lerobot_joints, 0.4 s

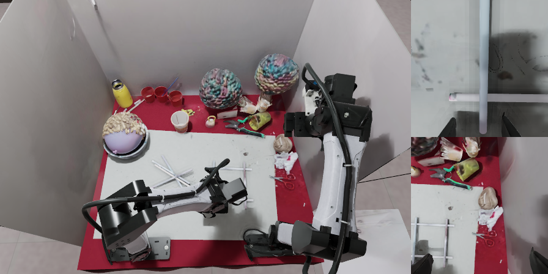R joints -14 78 100 -84 -5 -11, 281 -279 307, 48 -1 -88, -2 -100 0, 92. L joints -67 94 53 -44 -11 -62, 140 -16 23, 21 0 -98, -7 -100 -2, 42. Camera -96 5 931, 49 -1 -87, -3 -100 -1
{"right_j1.pos": -14.1, "right_j2.pos": 78.4, "right_j3.pos": 99.7, "right_j4.pos": -83.6, "right_j5.pos": -5.4, "right_j6.pos": -10.6, "right_grip.pos": 100, "left_j1.pos": -67.4, "left_j2.pos": 94.4, "left_j3.pos": 52.6, "left_j4.pos": -43.9, "left_j5.pos": -11.0, "left_j6.pos": -62.1, "left_grip.pos": 45}

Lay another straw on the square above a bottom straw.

{"right_j1.pos": -14.1, "right_j2.pos": 78.4, "right_j3.pos": 99.7, "right_j4.pos": -83.6, "right_j5.pos": -5.4, "right_j6.pos": -10.6, "right_grip.pos": 100, "left_j1.pos": -63.9, "left_j2.pos": 85.4, "left_j3.pos": 57.3, "left_j4.pos": -53.2, "left_j5.pos": -9.6, "left_j6.pos": -47.4, "left_grip.pos": 46}
